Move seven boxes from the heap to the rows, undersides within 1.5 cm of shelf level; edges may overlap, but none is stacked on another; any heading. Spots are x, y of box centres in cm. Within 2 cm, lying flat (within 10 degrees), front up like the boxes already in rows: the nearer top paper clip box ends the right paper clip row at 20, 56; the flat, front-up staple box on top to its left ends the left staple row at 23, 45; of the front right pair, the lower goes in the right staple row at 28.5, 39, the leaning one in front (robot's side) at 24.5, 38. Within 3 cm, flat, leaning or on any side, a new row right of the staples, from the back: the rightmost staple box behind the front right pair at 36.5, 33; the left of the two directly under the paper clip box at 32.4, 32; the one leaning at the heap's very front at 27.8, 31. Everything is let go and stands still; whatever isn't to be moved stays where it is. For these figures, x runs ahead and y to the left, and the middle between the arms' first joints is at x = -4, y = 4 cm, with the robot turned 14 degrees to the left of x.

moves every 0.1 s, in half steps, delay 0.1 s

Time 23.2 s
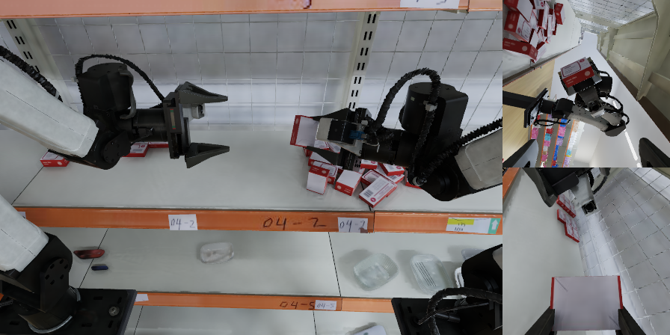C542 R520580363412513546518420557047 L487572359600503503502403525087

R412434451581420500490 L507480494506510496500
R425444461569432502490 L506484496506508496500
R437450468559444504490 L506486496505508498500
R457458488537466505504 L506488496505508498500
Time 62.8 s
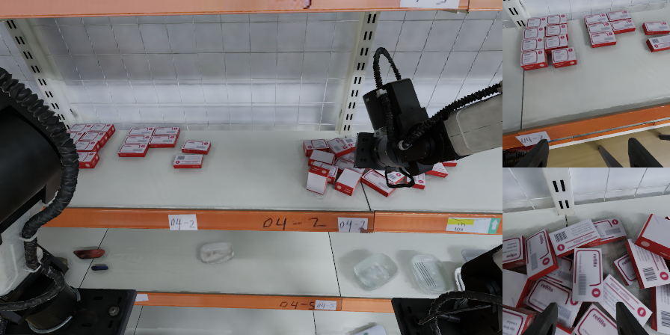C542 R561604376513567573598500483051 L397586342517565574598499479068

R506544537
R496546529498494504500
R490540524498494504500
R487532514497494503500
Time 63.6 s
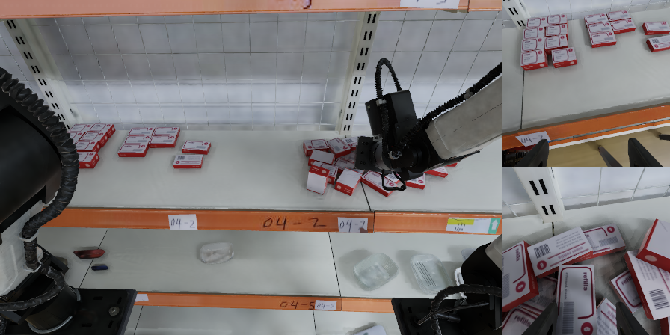C542 R564611382515564575598500480051 L397586342517565574598499479068

R492526494490494502500
R490526493490494502500
R490526493490494502500
R492524492489496500500
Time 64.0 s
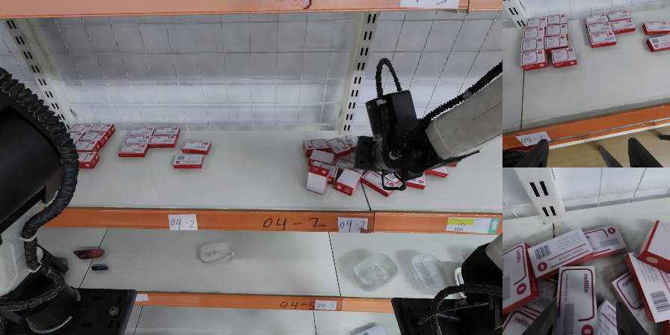C542 R564611383515564575598501480051 L397586342517565574598499479068

R493524491489496500500
R497524488487496499500
R497522488487496499500
R497522488487496499500
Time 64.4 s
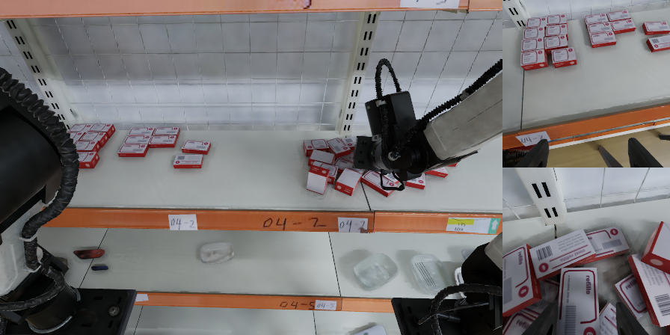C542 R564612383513565575598501481051 L397586342517565574598499479068

R500502496
hold
hold
R493500497498500499471
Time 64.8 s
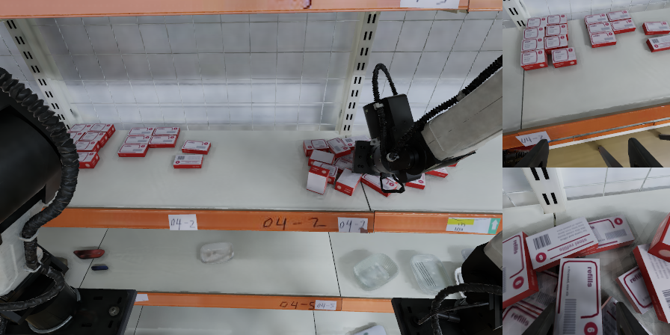C542 R563614382513567573598501482051 L397586342517565574598499479068

R485502495499500497471
R486502496498500499484
R490500498500500500486
R492500499500500500486
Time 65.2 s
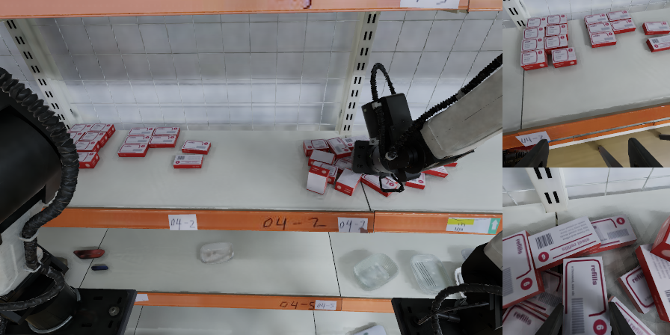C542 R563614382513568573599500483036 L397586342517565574598499479068

R492500499500500500486
R492500499
R492500499
R492500499
R492500499
R494500499
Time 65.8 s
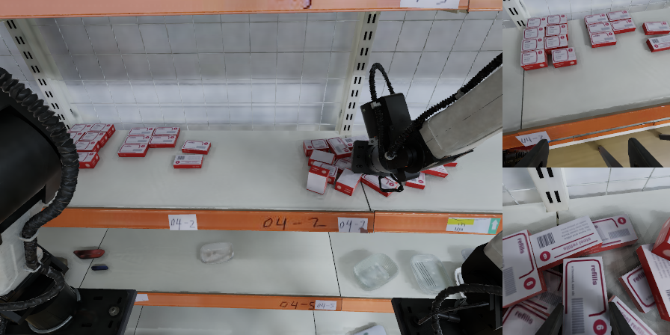C542 R562614382513568573599499483036 L397586342517565574598499479068

hold
hold
hold
hold
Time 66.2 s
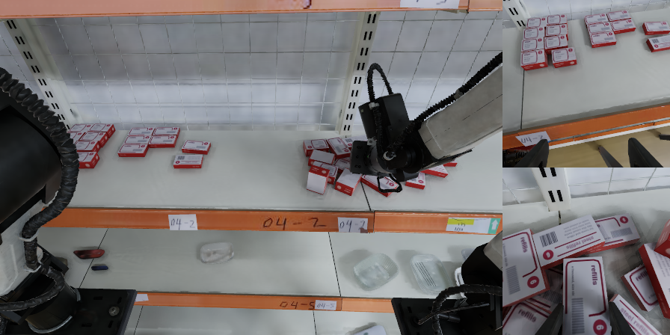C542 R562614382513568573599500483036 L397586342517565574598499479068

R502492490498502499490
R505484483495502498490
R502474475493500497490
R499462471493498497490
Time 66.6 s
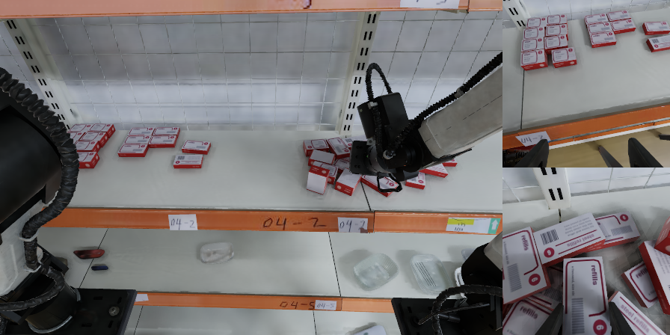C542 R561614380513569571599499483036 L397586342517565574598499479068

R479446478496488500490
R460428487501478503490
R413420504506460507490
R379420513509444508490
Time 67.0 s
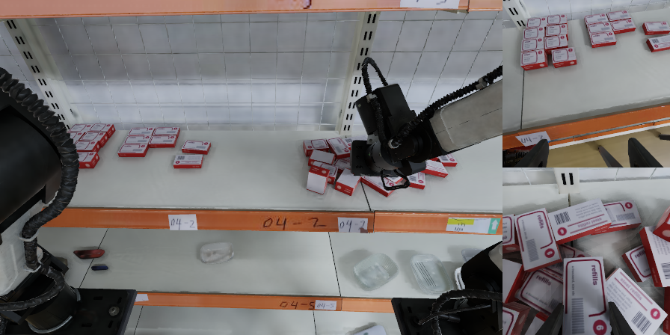C542 R558609375509574567599497490036 L397586342517565574598499479068

R354432510510434507490
R350440504513430506490
R351450496512432503490
R353460492510434502490
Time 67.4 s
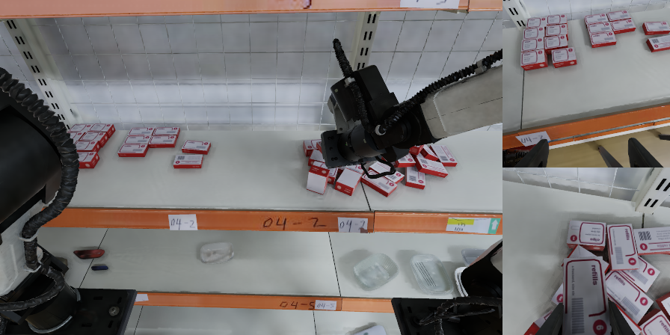C542 R536602374485574566598500522036 L397586342517565574598499479068

R354466484511436500490
R354468480511438500490
R352470475513440501490
R351472476513444501490
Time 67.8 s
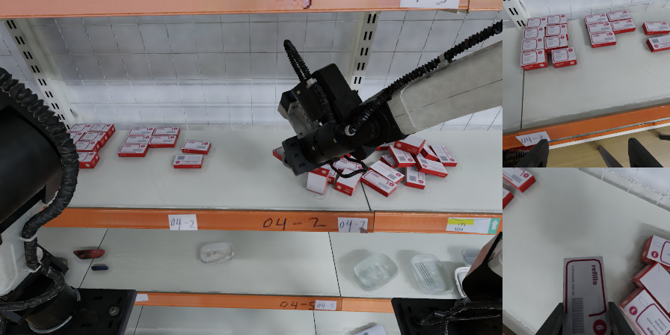C542 R514601368467575557586499552036 L397586342517565574598499479068

R347472475515446505490
R345470474517448505490
R343470475518452508490
R338466477519454511490
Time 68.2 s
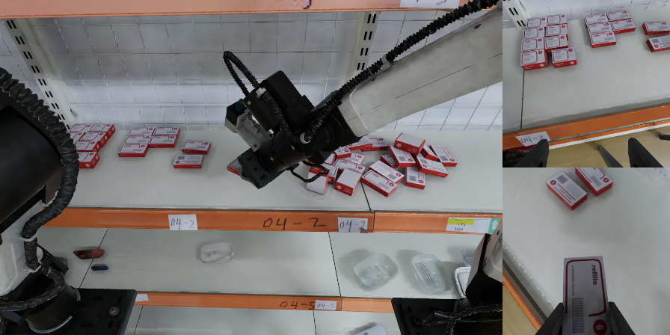C542 R491602361455576546568496573036 L397586342517565574598499479068

R334470480520456513490
R334474484520458515490
R336488492516460514490
R336496500514462513490
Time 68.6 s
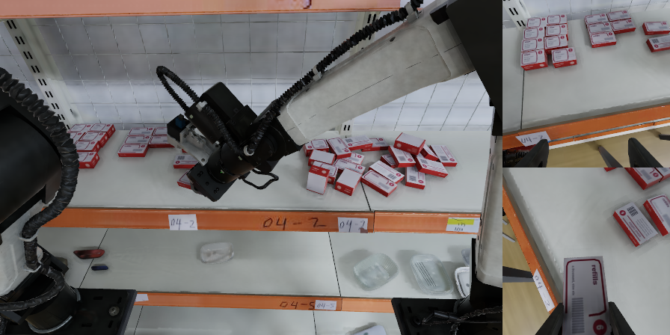C542 R467604354446575538550493586036 L397586342517565574598499479068

R338500517513464515490
R342506527511464516490
R359498558507462523490
R372490584505458528490
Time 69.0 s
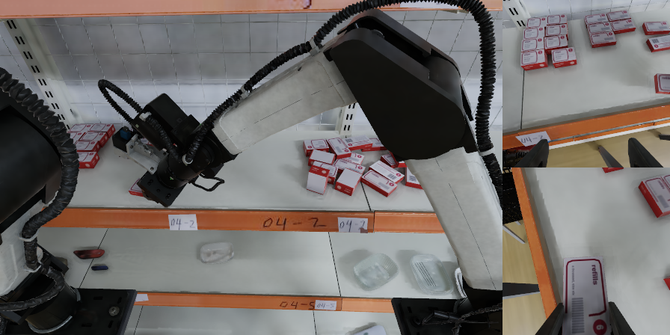C542 R442609356438572530536492593036 L397586342517565574598499479068

R424468620506462537490
R473448656509470545490
R504464641508482536490
R497480612511490529490
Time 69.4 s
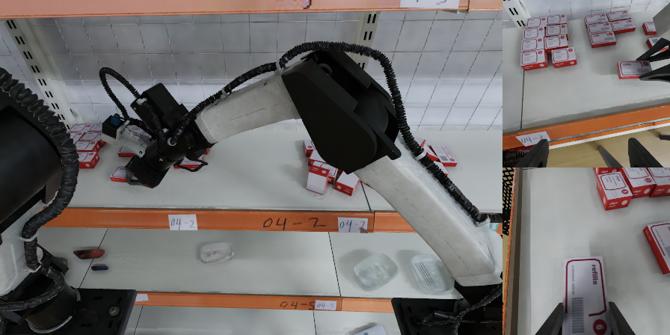C542 R432611372427565519524499597036 L397586342517565574598499479068

R467482560515494522490
R442478518518494519490
R445466506518494519490
R461460509516496518490
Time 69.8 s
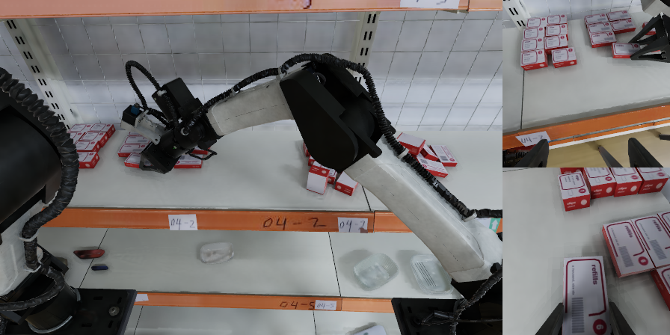C542 R432614382424562520525500597036 L397586342517565574598499479068

R478462521515498515490
R485464530515500515490
R486464533515500515490
R486464531515500515490
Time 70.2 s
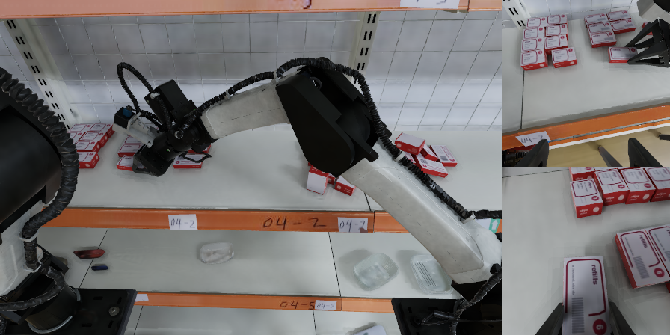C542 R429613380423562519523499597036 L397586342517565574598499479068

R487468529513500515490
R486470522512500512490
R490476518510500511490
R494484513508500508490
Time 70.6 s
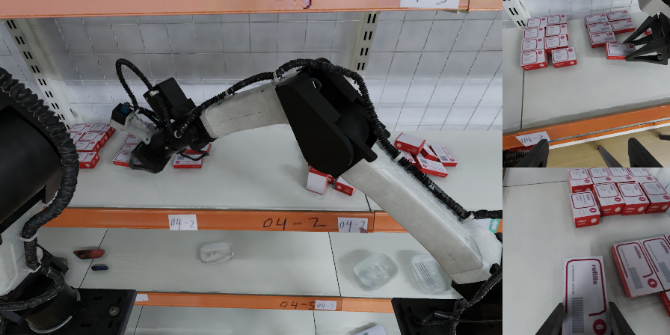C542 R427611382421558520523497597036 L397586342517565574598499479068

R500492509
R502500505
R503504499
R502506496
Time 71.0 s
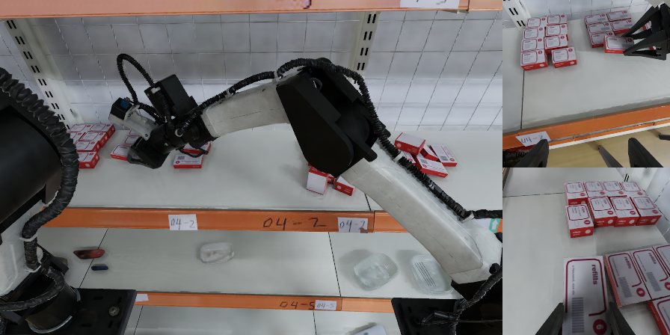C542 R427608384419554522523494597036 L397586342517565574598499479068

R502506495
R502506496
R502506496
R502506496
R502506496
R502506496
R502506496
R502506496
R503506497
R503506497
R503506497
R503504499
hold
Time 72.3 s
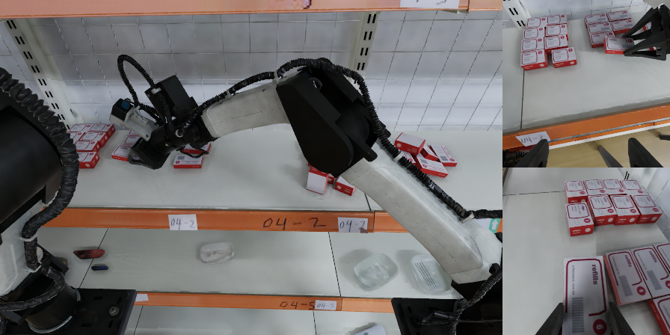C542 R427609383419555522523495597036 L397586342517565574598499479068

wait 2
R500518500498500495490
R501534503500500491490
R497542503499500488490
R489542504500500491490
R482528507
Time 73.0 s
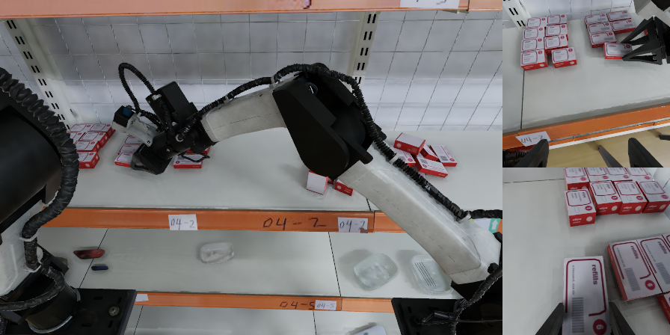C542 R427615383421558521523496597036 L397586342517565574598499479068

R475514507
R475510507
R478514501
R481514498
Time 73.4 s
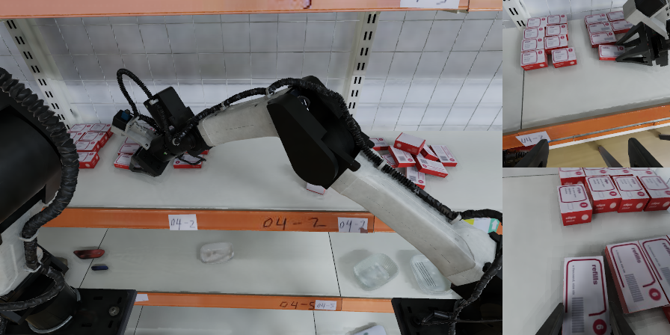C542 R425617386421557522523495597036 L397586342517565574598499479068

R482516496499500497490
R487512494
R491508492
R493504491499498497490
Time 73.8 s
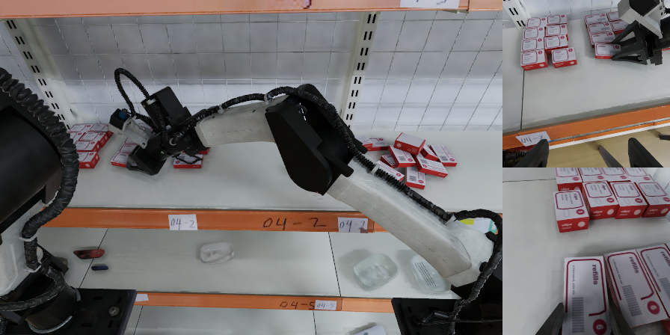C542 R423617387420556523523494597036 L397586342517565574598499479068

R491500490500498500490
R491500492
R491500492
R491500490
R491500490
R491500490
R491500492
R491500492
R492500492
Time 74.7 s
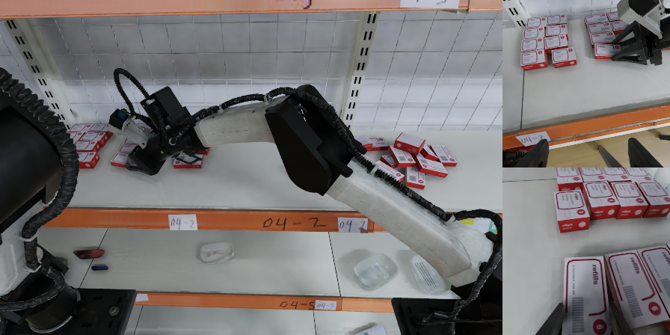C542 R422617387420556522523494597036 L397586342517565574598499479068

R497500497
hold
R505500504
R503500503
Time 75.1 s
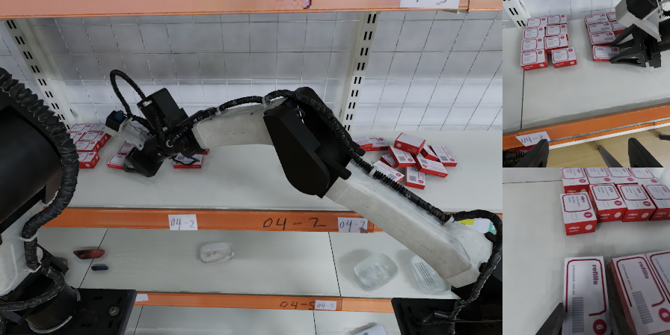C542 R421617385420556522522494597036 L397586342517565574598499479068

R505500504
R505500504
R503500503
R503500503
R503500503
R503500503
R503500503
R503500503
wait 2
R500500500501500498516
R500500500501500498516
R500500500500500500512
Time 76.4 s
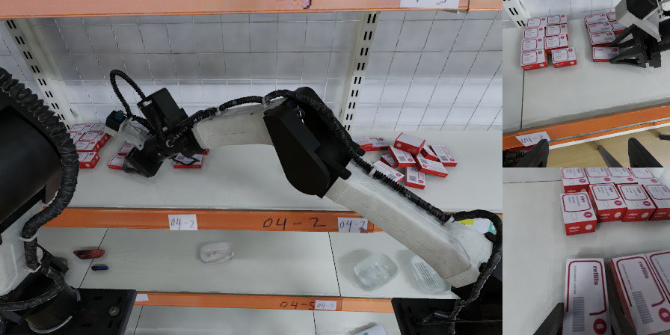C542 R421617385420556522522494597044 L397586342517565574598499479068

hold
R505480502503500503500
R511460505506500507500
R516454503506500507500
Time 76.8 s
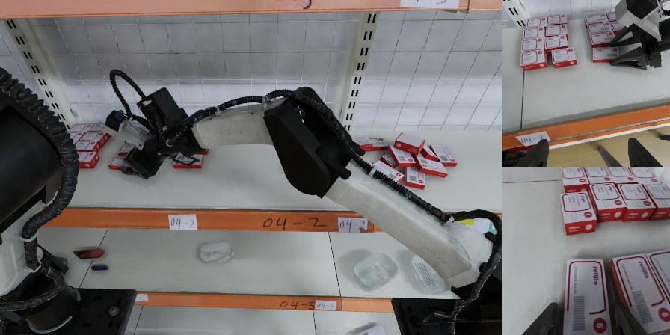C542 R421617385420556522522494597050 L397586342517565574598499479068

R522444501504500506500
R529436508507510503500
R535426515510520502500
R541420507516544494500
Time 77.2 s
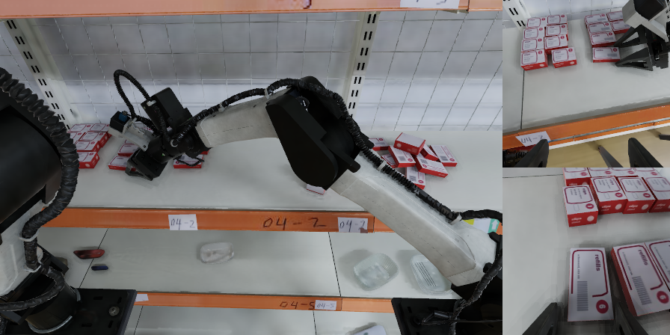C542 R425617384422558522523494597050 L397586342517565574598499479068

R542414499523566488500
R552392481528582490500
R553372453531586498500
R580374446524576506500
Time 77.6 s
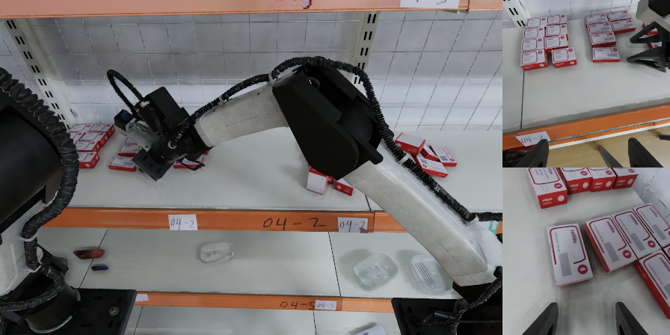C542 R433613382439564546547482587050 L397586342517565574598499479068

R608378458516566514500
R640404480504554517500
R654420497496546520500
R658442493486536518500
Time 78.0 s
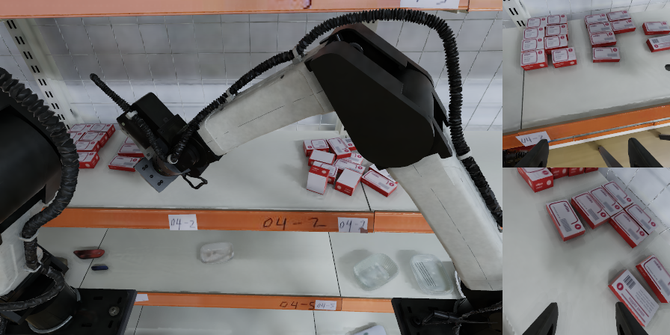C542 R449605370456566561565476572050 L397586342517565574598499479068

R658456488479530517500
R657460486478530515500
R657468479477528514500
R661474476476530511500
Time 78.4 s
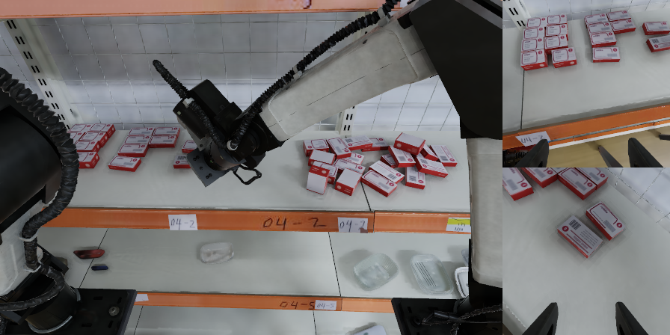C542 R476602368465571561576484563050 L397586342517565574598499479068

R664480475473530508500
R665484478473532508500
R664488475473532508500
R663494471471534507506
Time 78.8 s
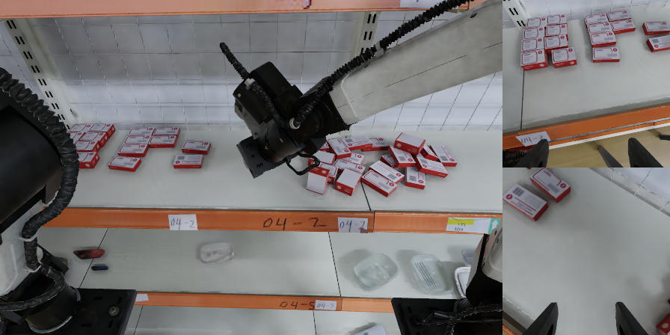C542 R502599367473577557586492551050 L397586342517565574598499479068

R661496466471534507506
R658500462472534505500
R656504457473534506500
R653508455474536504500
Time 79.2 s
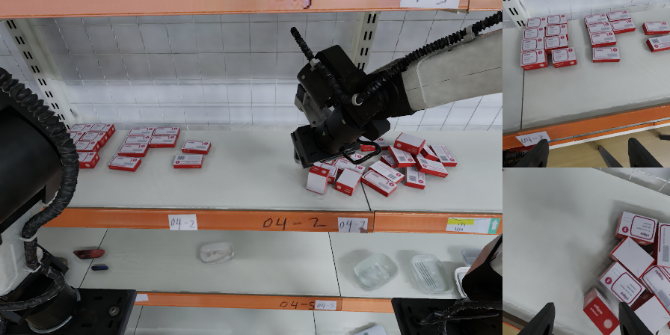C542 R528597367482583552594499533055 L397586342517565574598499479068

R650510452476536505500
R644512454479540504500
R641516452483542504500
R635522456487544501500
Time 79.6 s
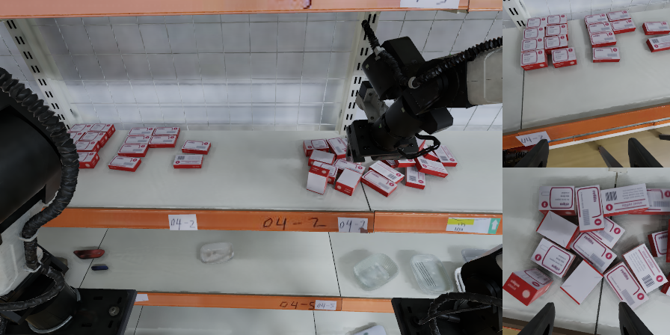C542 R553597364493588548600504508055 L397586342517565574598499479068

R633526460491544500500
R623528473496544498500
R616528485503542497500
R580536498508528497500
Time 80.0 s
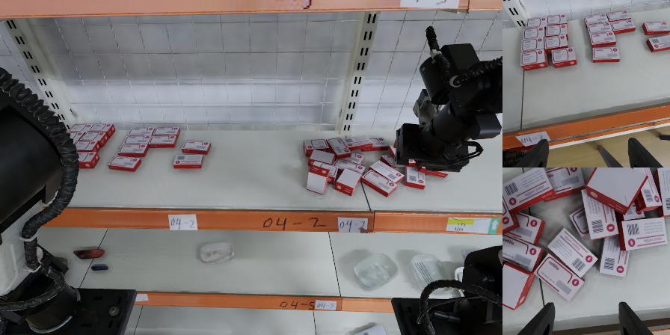C542 R576601361507590543598503478055 L397586342517565574598499479068

R552542512512518497500
R516546507507504499500
R498546499500498500500
R494526499
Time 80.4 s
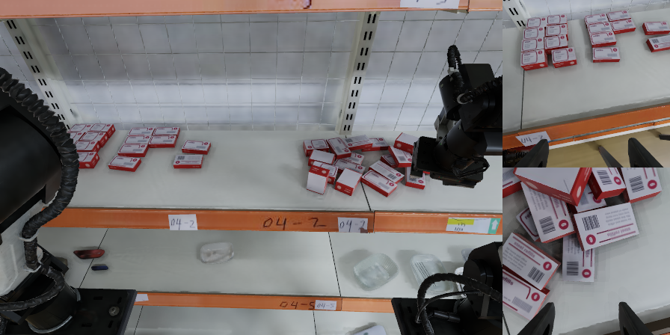C542 R584608359512591540595502468055 L397586342517565574598499479068

R495512502504496500500
R498504504507498499500
R497504501507498499500
R498506499505498498500
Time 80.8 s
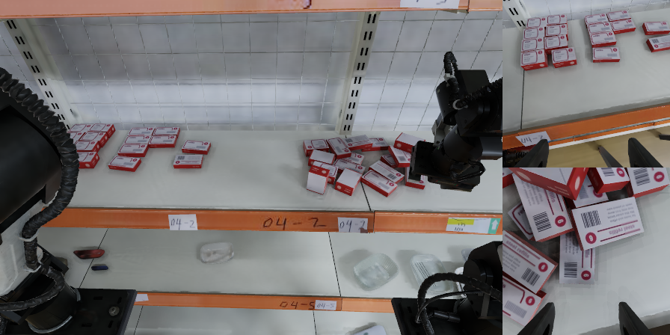C542 R584610360512591540595502468055 L397586342517565574598499479068

R499506497
hold
R498496504
R498492504
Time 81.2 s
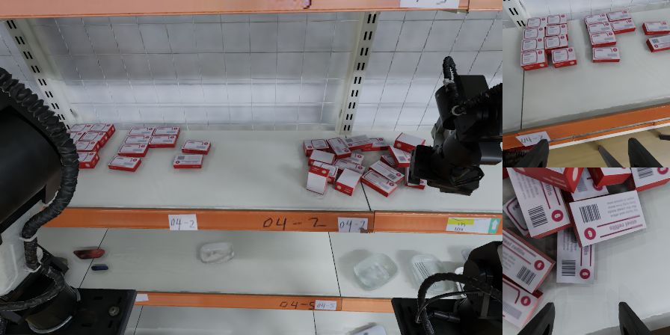C542 R584612359512591540595502468055 L397586342517565574598499479068

R498492504
R502496501
hold
hold
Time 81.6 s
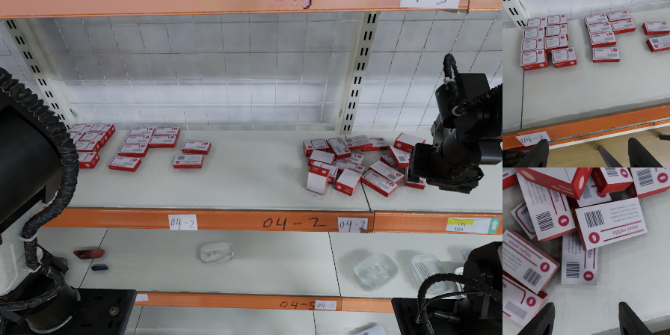C542 R584611360511590542595502469055 L397586342517565574598499479068

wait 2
R492502508500492500500
R485506515503484499500
R487516520504486500500
R489530519502492501500
R494538508497496503500
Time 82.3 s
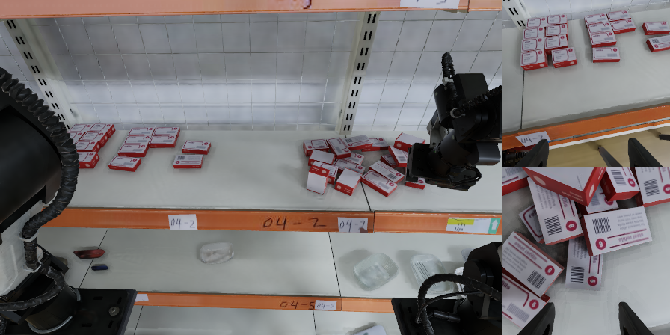C542 R583611361511589544596501473055 L397586342517565574598499479068

R495536498494498504500
R495522498496498505500
R496514500
R495510502
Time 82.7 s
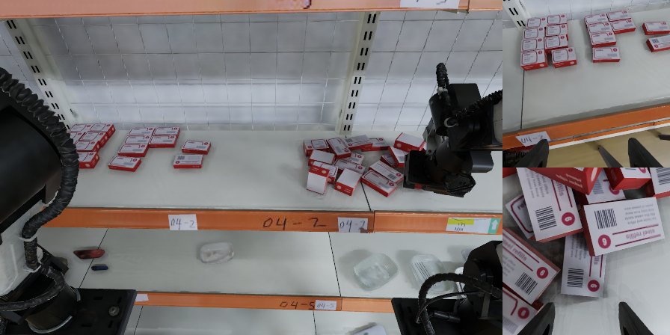C542 R583615361511590543596501474055 L397586342517565574598499479068

R496512500
R494512499
R494512499496500505500
R496510498
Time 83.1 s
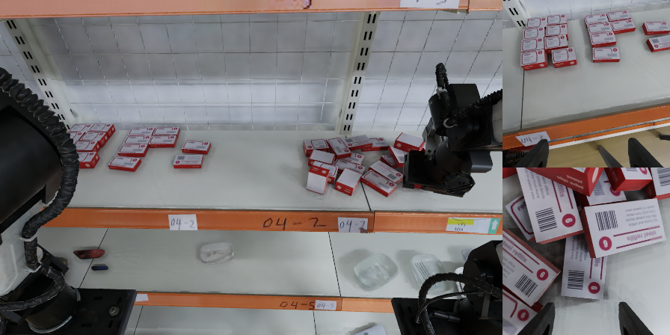C542 R583616361511590543597500474055 L397586342517565574598499479068

R496504500
hold
hold
hold
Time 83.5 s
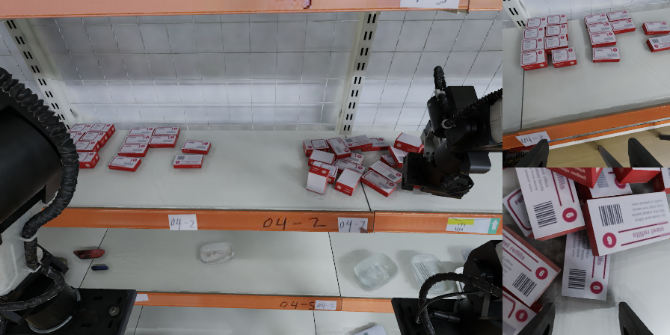C542 R583617361510590542597501474055 L397586342517565574598499479068

hold
R503498512
R506498522
R509498530
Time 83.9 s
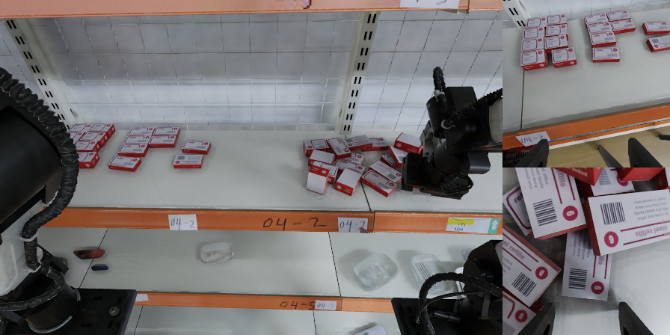C542 R583617361510591541597501475055 L397586342517565574598499479068

R509494534
R510494528
R508494521
R506494516
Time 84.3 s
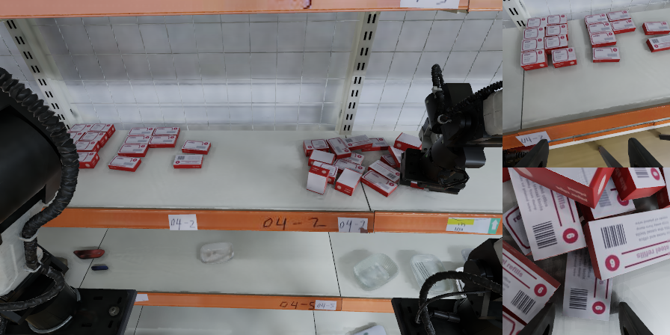C542 R583617365510591541596502474055 L397586342517565574598499479068

R504494511
R503494508
R503494508
R503494508
R503494508
